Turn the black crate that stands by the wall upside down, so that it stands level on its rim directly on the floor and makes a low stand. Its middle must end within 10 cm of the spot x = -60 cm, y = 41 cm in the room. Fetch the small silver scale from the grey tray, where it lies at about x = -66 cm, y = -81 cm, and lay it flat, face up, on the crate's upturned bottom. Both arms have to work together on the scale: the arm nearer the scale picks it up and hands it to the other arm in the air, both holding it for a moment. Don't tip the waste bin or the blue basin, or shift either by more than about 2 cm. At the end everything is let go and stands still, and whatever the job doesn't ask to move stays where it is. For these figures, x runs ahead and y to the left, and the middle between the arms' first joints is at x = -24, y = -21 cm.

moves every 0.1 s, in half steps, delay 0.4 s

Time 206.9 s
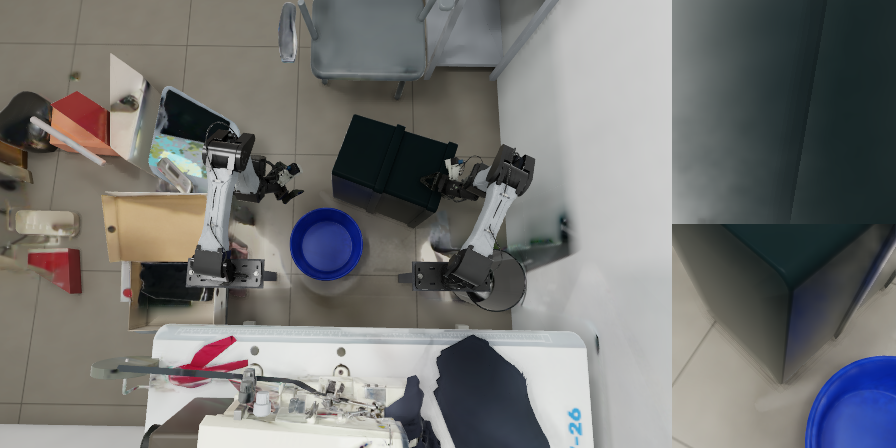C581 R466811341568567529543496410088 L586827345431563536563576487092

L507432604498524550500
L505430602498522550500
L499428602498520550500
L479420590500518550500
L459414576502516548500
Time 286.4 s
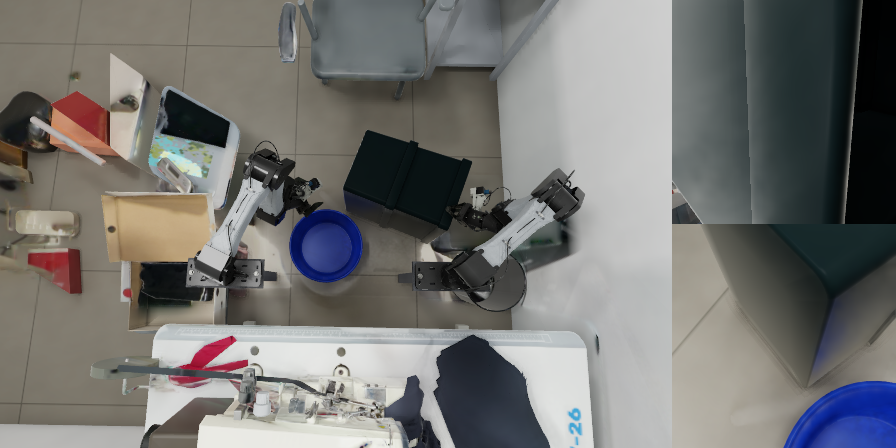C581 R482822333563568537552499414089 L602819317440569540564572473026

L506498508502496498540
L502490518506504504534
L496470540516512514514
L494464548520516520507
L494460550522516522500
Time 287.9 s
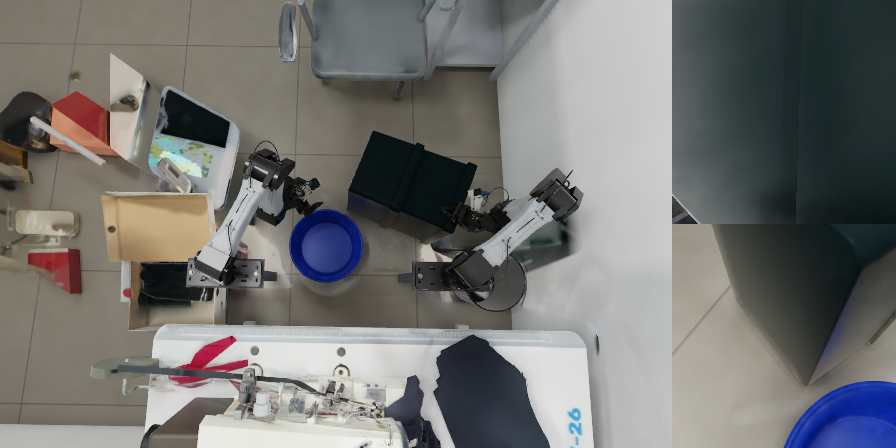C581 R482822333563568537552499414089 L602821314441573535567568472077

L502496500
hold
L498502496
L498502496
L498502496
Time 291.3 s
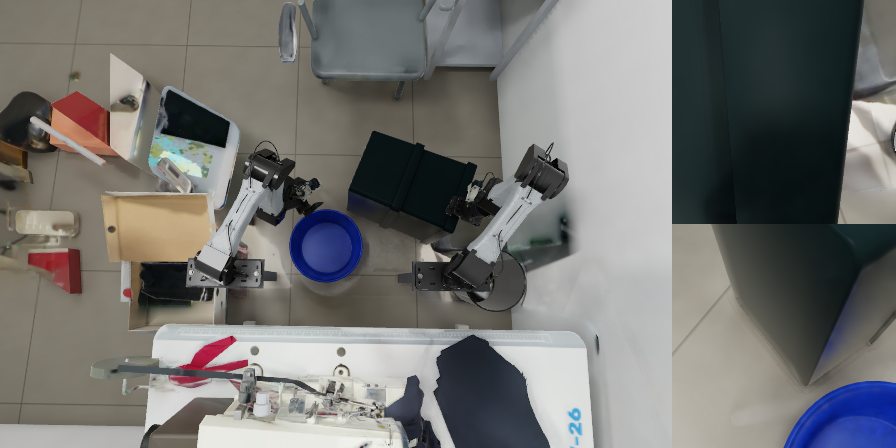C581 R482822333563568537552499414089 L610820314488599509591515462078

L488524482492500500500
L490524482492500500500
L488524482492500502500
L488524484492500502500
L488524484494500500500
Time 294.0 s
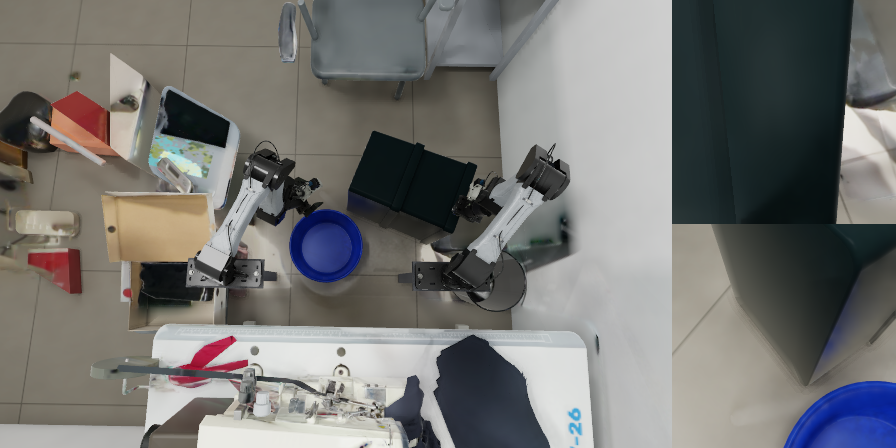C581 R482822333563568537552499414089 L610820316486598512590518460033

L500500500500500500489
L496502500500500502491
L492502500502500504493
L490504502502500504495
L488504500
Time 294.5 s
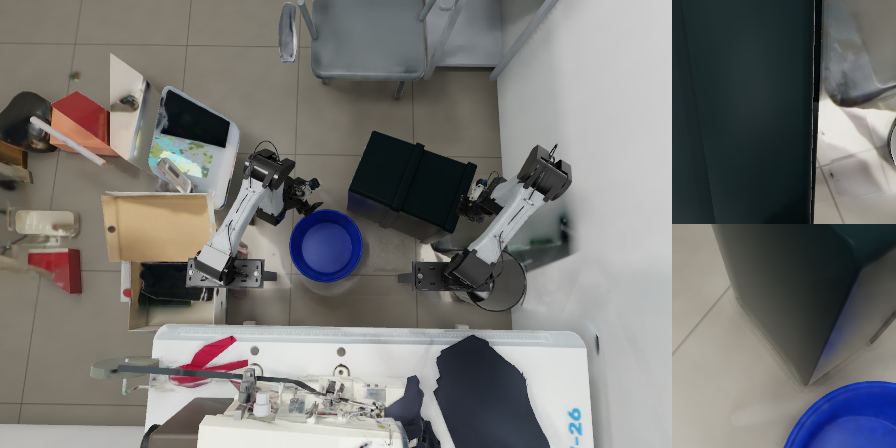C581 R482822333563568537552499414089 L612819315489599511590515459016

L486504502502498506500
L486504500502498506500
L488490502502498506507
L488474500502498506507
L482476498496514504500
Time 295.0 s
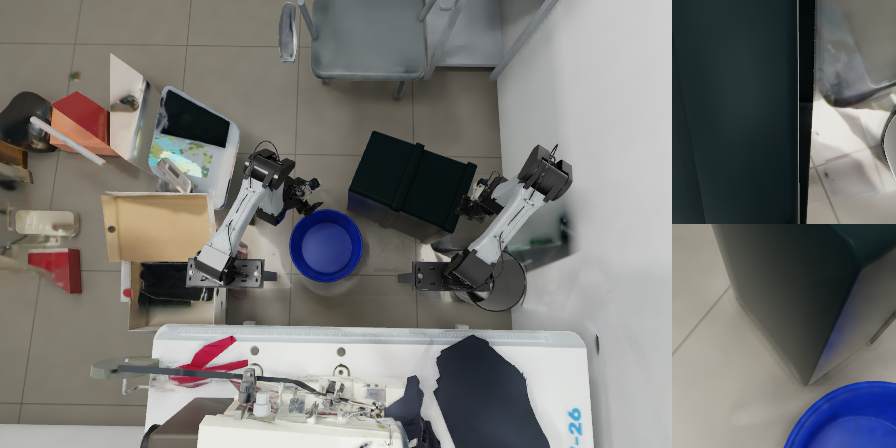C581 R482822333563568537552499414089 L614819315491599510590513459000

L484482496490528498496
L492488496484542490500
L502488496480550486500
L510490490480556480500
L512490488480558478500
L512490484480558476504
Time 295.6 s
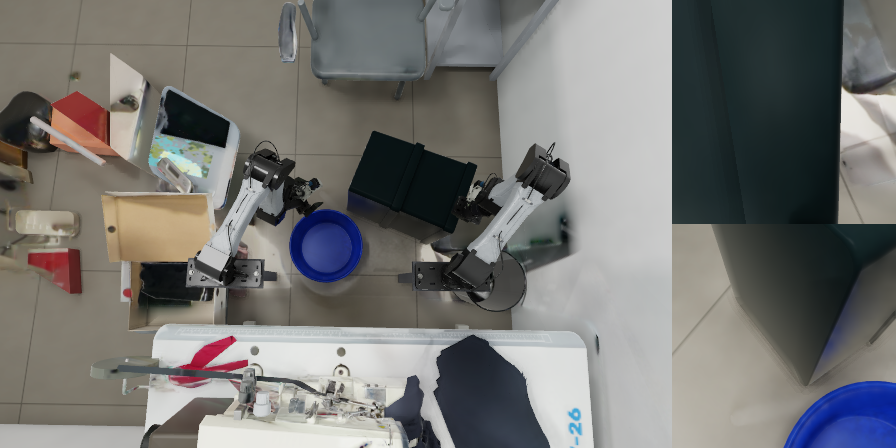C581 R482822333563568537552499414089 L609818314486599509588516455000

L514490486480558472500
L516488486482558470500
L516488482484558470500
L518488480486560468500
L518486480486560466500
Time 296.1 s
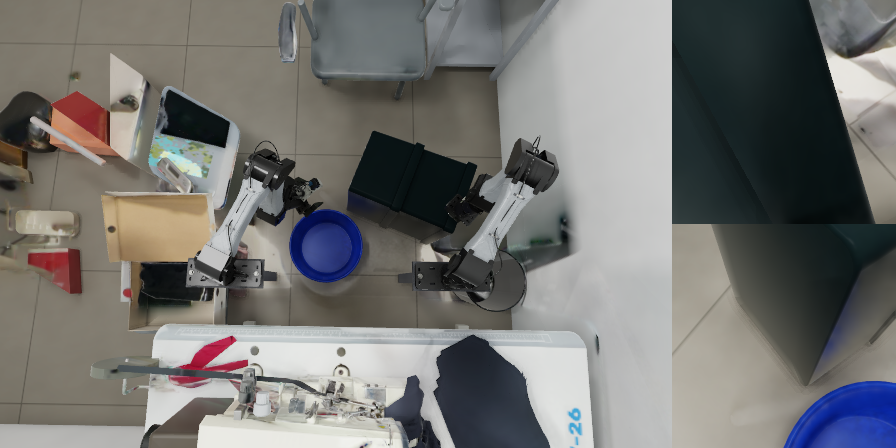C581 R482822333563568537552499414089 L604819313491600501572507431000

L518486480488558464500
L518486480490558462500
L520484478492558460500
L520484476494556460500
L522482476496556458500
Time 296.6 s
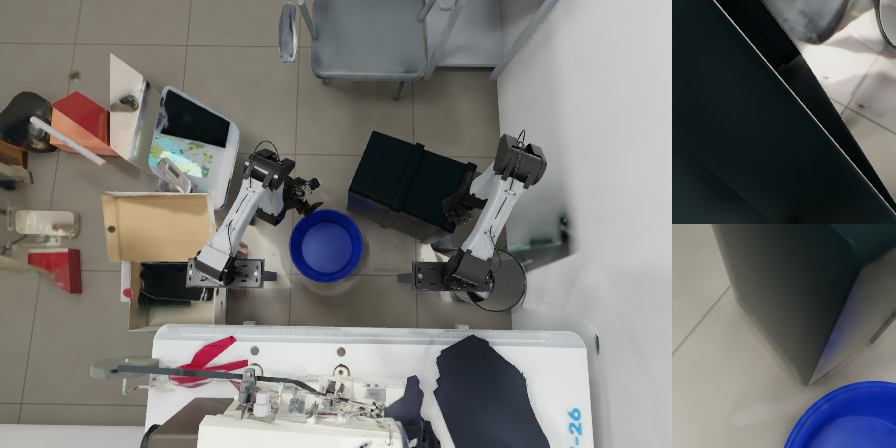C581 R482822333563568537552499414089 L602819311503600493544493411000

L522482476498556458500
L522480476500554456500
L522480474502554456500
L524478474504554454500
L524478474506552454500
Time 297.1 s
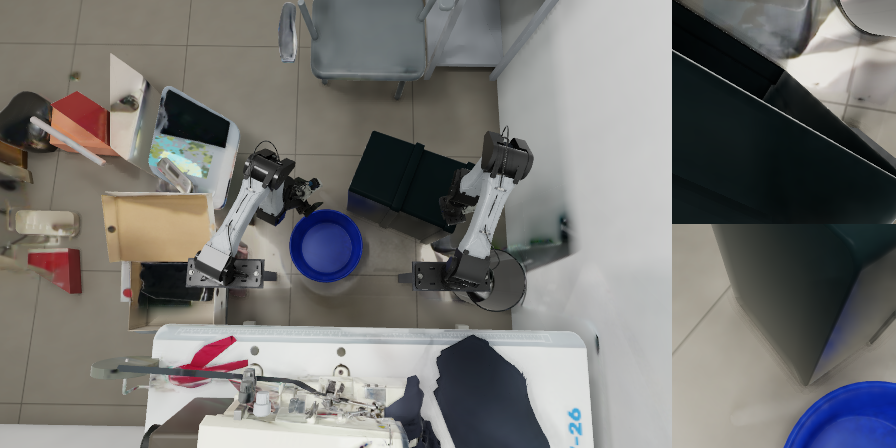C581 R482822333563568537552499414089 L601818311515598489516487402000

L524478474510550452500
L524476474512550452500
L526490474506536460500
L526502476502524470500
L526504474498514478500
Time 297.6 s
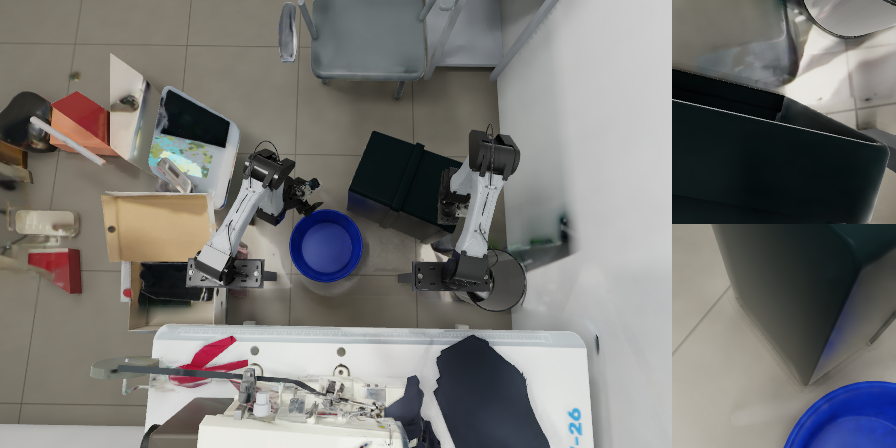C581 R482822333563568537552499414089 L601816310530594486481492402000

L526504486498508480500
L526504496498504482500
L524502496498502482500
L522502498500502484500
L522504498500502486500
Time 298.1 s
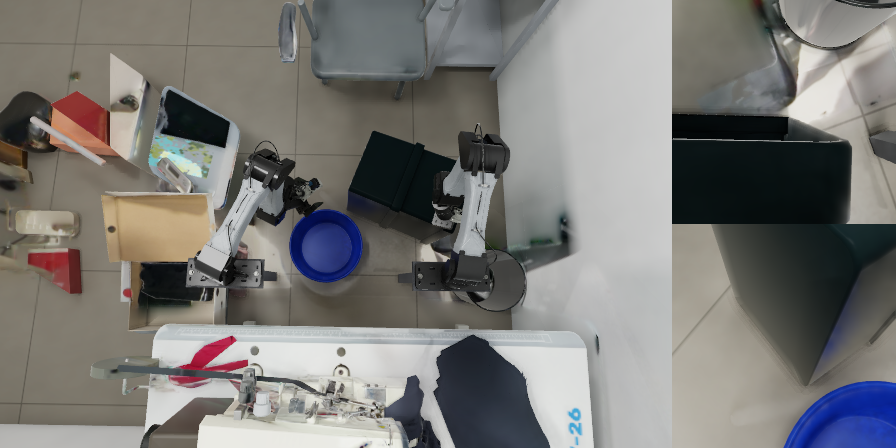C581 R482822333563568537552499414089 L601817307537591483464498407000

L520506502502502488500
L520506502502502488500
L520506500502502488500
L520506500502502488500
L518506500500502488500
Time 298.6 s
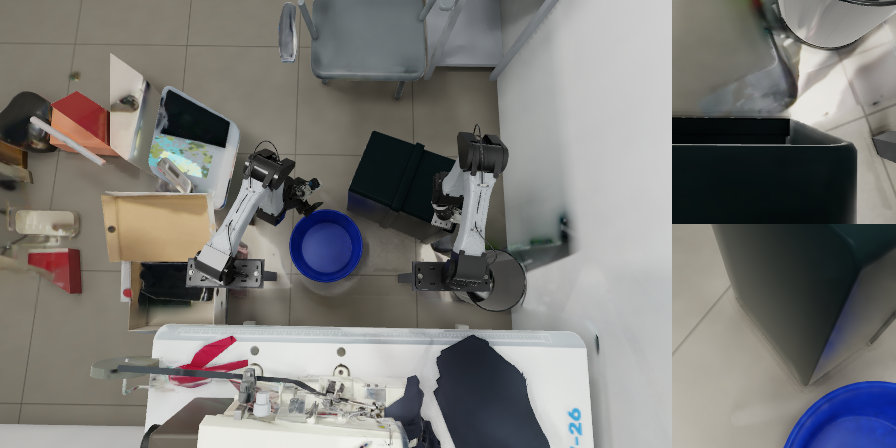C581 R482822333563568537552499414089 L601819307538591483462498408000

L518506500500502488500
L518506500500502488500
L518506500500502488500
L518506500500502490500
L518506500500502490500
L518506500500502490500
L518506500500502490500
L518506500500502490500
L518506500500502490500
L518508496502502488500
L520510494504502486500
L522512488502502484500
L520512480500504486500
L520514480498504488500
L518512482498506490500
L500500500500500500500
hold
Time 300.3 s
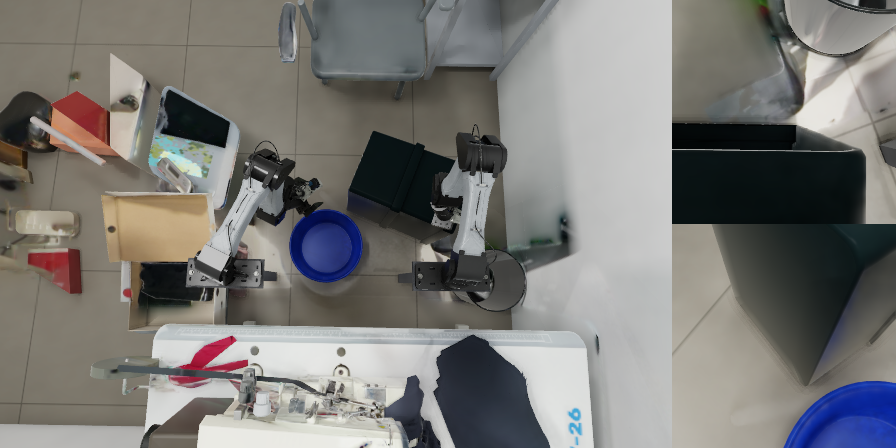C581 R482822333563568537552499414089 L602819307541590484463501407000

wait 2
L504504498
L506508496500502498500
L508510496
L510512496502504498500
L510516496
L508518496502504498500
L508520498
L508522500504504500500
L506522500504506500500
L506524500504506500500
L506524500504506500500
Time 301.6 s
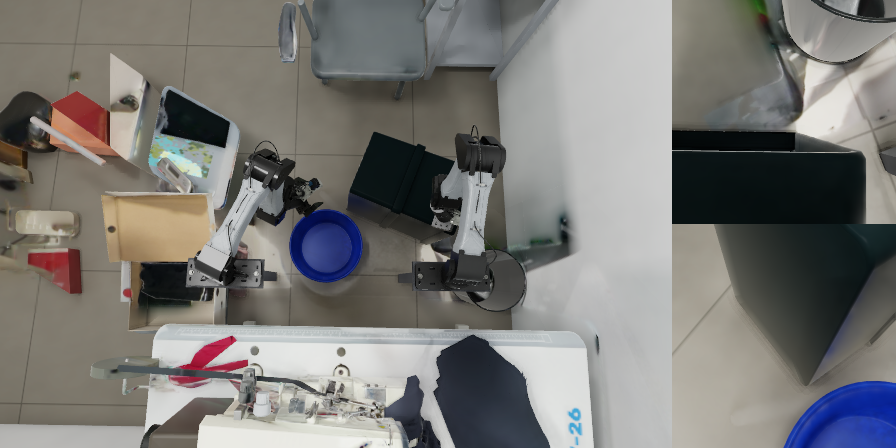C581 R482822333563568537552499414089 L603819305543589484463501407000

L506524500504506500500
L506524500504506500500
L506524500504506500500
L506524500504506500500
L506524500504506500500
L506524500504506500500
L506524500504506500500
L506524500504506500500
L506524500504506500500
L506524500504506500500
L506524500504506502500
L506524500504506502500
L510524494504506498500
L514524488502508498500
L518522484500508496500
L520522480498508494500
L522522476498508494500
L522520474496508494500
L522520472496508496500
L500500500500500500500
L500500500500500500500
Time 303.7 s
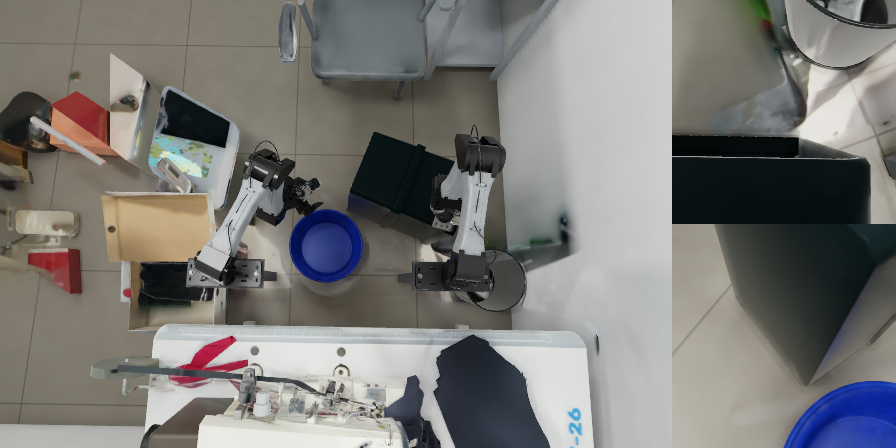C581 R482822333563568537552499414089 L604819306545588485463503407000

L492502502
L492502502
L494480502500502500507
L494460502
L496464502478464508500
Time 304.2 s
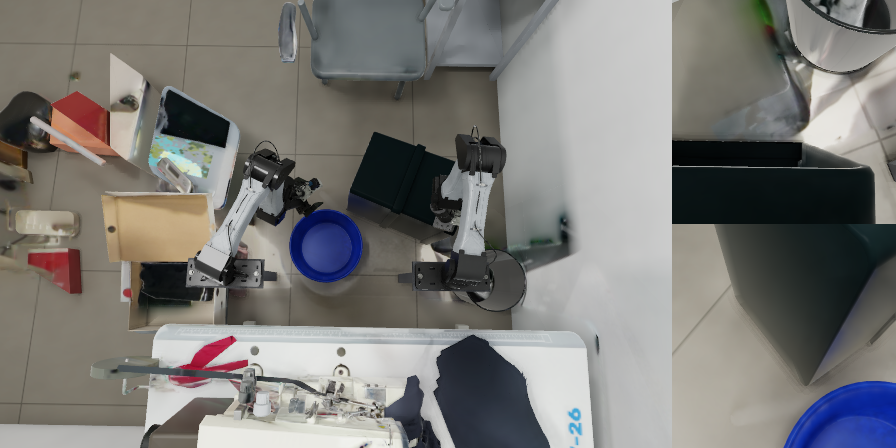C581 R482822333563568537552499414089 L605819306546587485463504407000

L504470496458422508500
L512476508444388510500
L514476510436370510500
L516476516432362510500
L518476516432356510500
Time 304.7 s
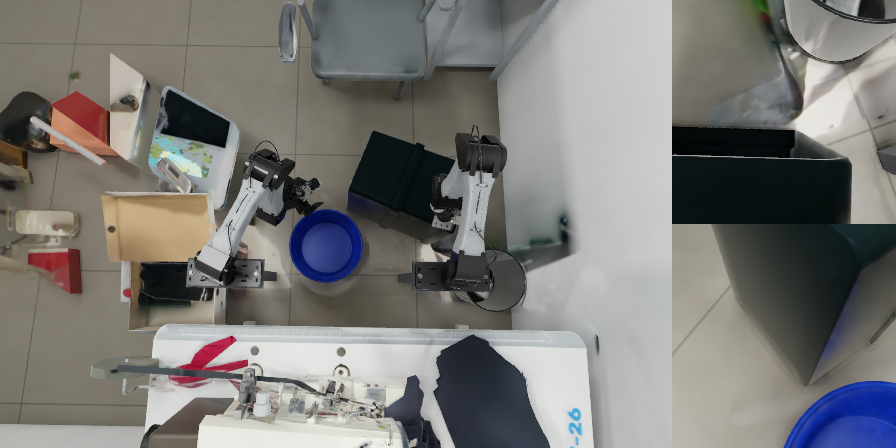C581 R482822333563568537552499414089 L602818306543589485464501407000

L518476516430354510500
L518476514428354510500
L526476524458392516514
L534478534488432522509
L538478540508464528510
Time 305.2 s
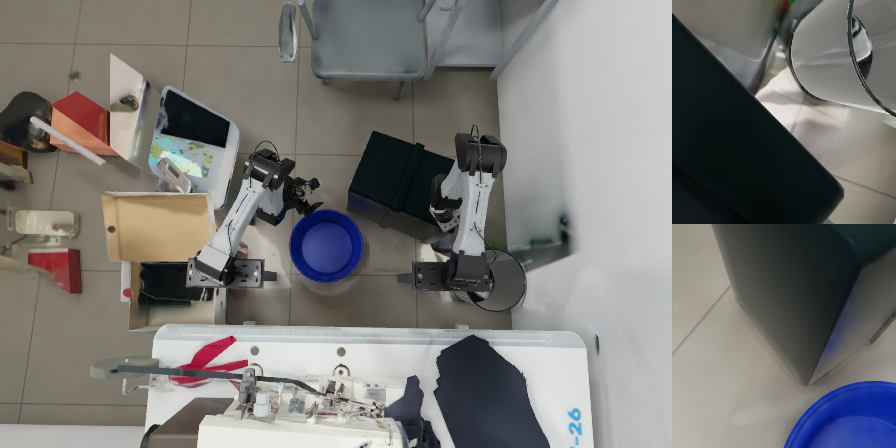C581 R482822333563568537552499414089 L601818304542589483544464418000

L540480540514480530505
L532484538516484532511
L530484540520486534508
L530484544524488536512
L532484548526490536509
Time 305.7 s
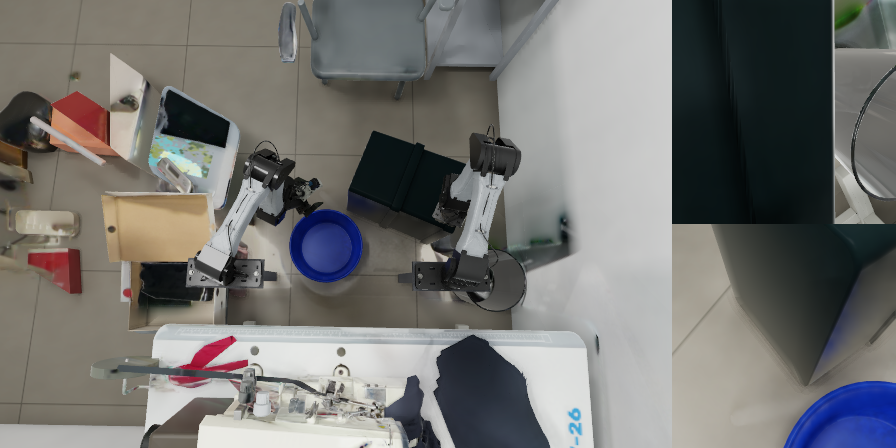C581 R482822333563568537552499414089 L604817307532594491584468456012

L534484552528492536513
L534482556528492534509
L536480556530492534512
L536480556530492534508
L538484554532494534512
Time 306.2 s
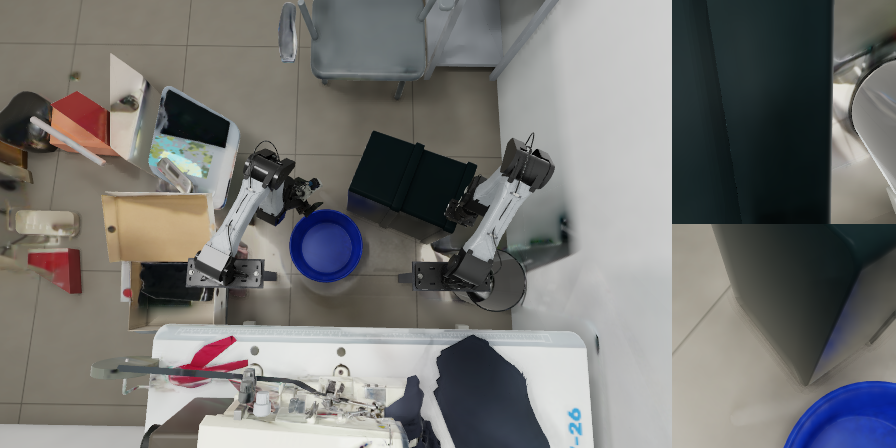C581 R482822333563568537552499414089 L607817310505600502589497455031

L534488550530494534509
L526496542528494536512
L518504532526494538508
L514508528526494538511
L516508530528496538508
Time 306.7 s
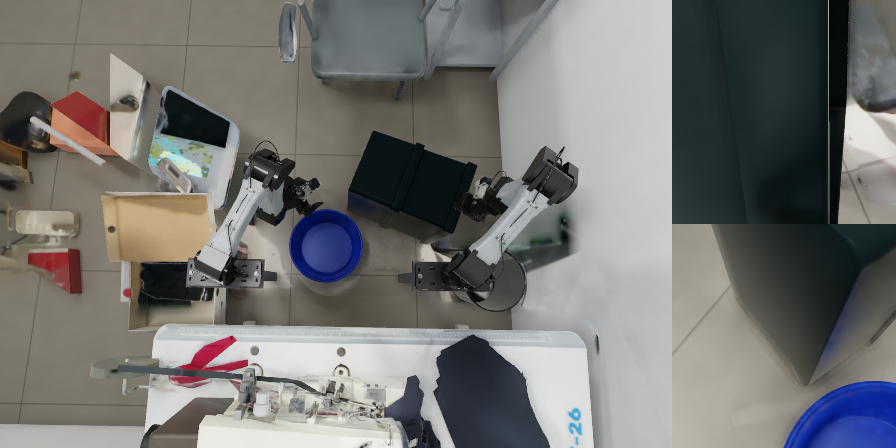C581 R482822333563568537552499414089 L613816319478596519586528457051

L510514530524496528500
L502518526520496518500
L494518516514496512500
L492516508508498508500
L496514504504498506500
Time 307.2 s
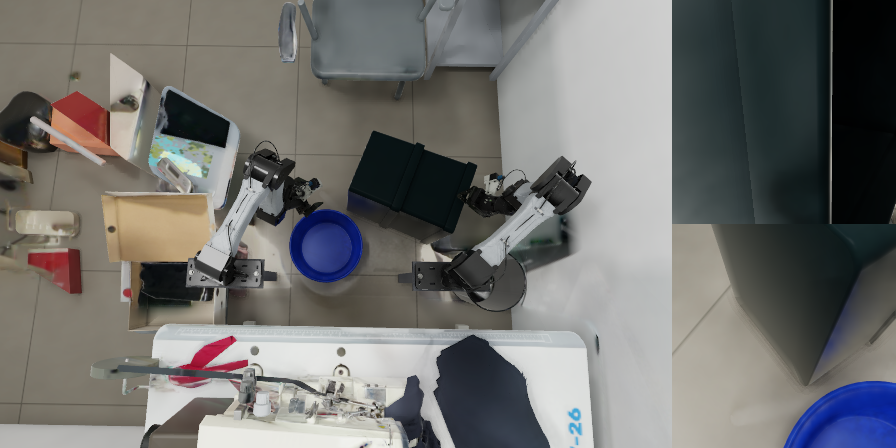C581 R482822333563568537552499414089 L616817326455584531575554462067

L498516504502498502495
L500518504500498500495
L498518502498498500494
L496516502
L498512500
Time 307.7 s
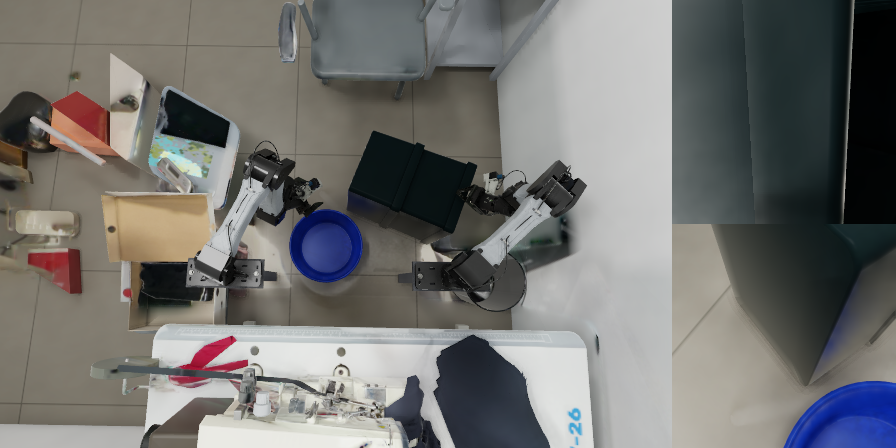C581 R482822333563568537552499414089 L616820330446575539568566468067

L498510498
L500508496
L500508496
L500508496
L500508496
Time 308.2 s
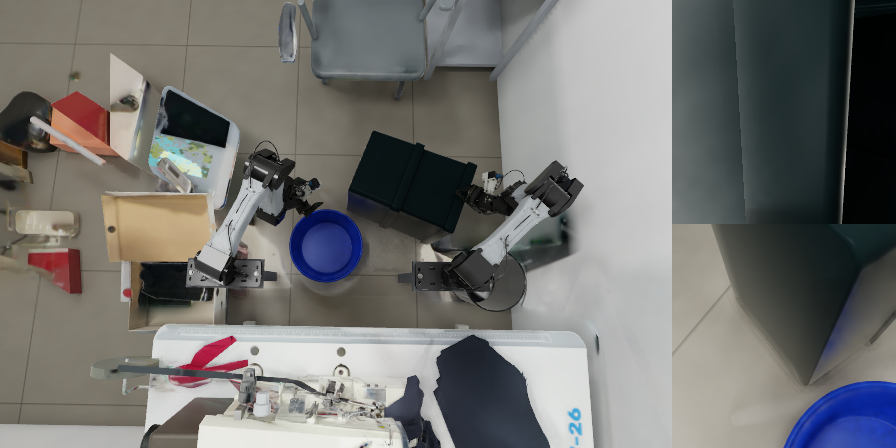C581 R482822333563568537552499414089 L615822331446574539568566469061

L500506496
L498506496
L500504496
L500504496
hold
hold
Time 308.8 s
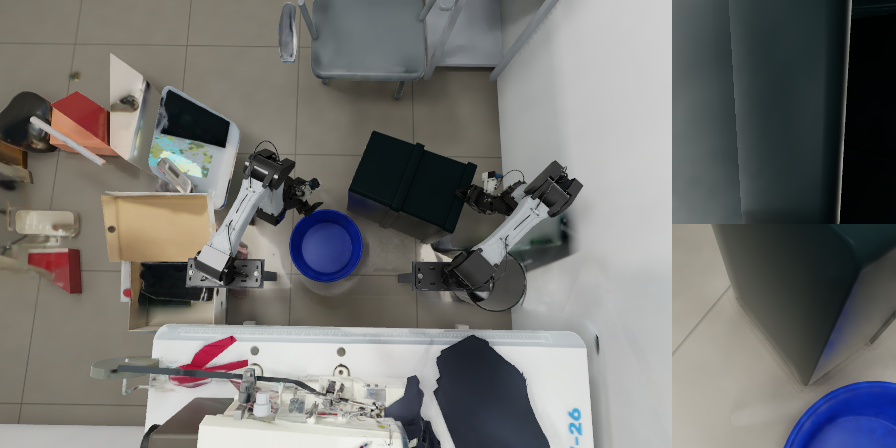C581 R482822333563568537552499414089 L615822332446574539568566469061

hold
hold
L500500500500500500495
L500500500500500500495
L500500500502500500493
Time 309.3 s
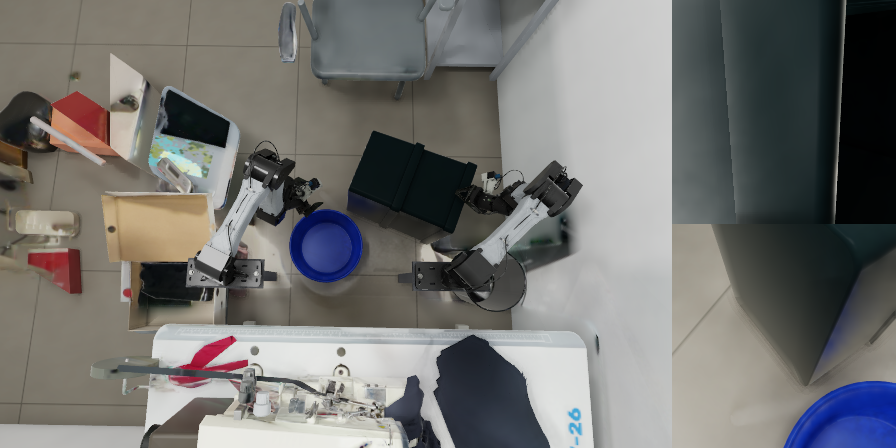C581 R482822333563568537552499414089 L615823331446575538569565469061

L500500500502500500493
L500500500500500500493
L500500500500500500493
L500498500500502500493
L500498500500500500493
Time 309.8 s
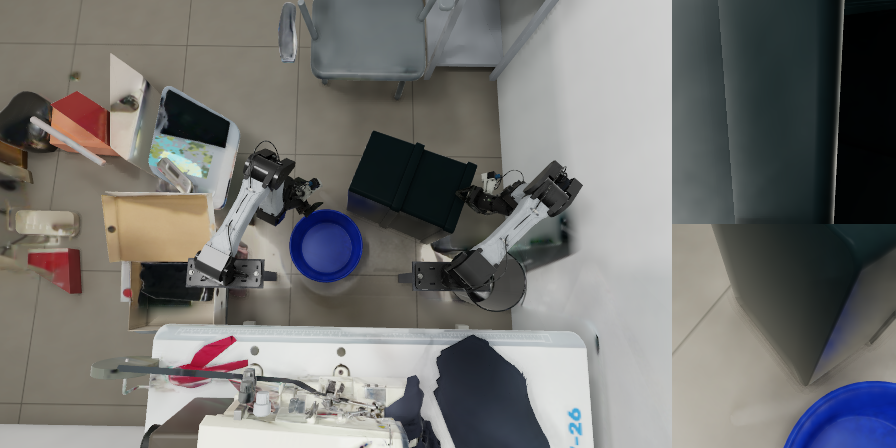C581 R482822333563568537552499414089 L615823331446575538569565469054

L500500498500500500493
L500500498500500498493
L502502498498500498493
L504504496498500498493
L504504496498500496493
